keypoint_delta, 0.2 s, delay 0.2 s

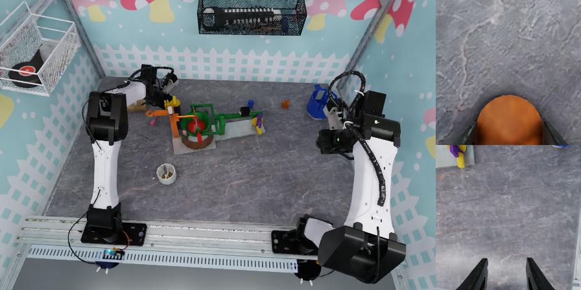R 325 615 420, -5 87 48, 100 0 9, 36. L -201 829 784, 39 80 46, 78 -2 -62, 58. Camera 845, 1 83 56, 100 -1 0

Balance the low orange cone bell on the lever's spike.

R500500500495500500504500500 L501489499469501525532499476
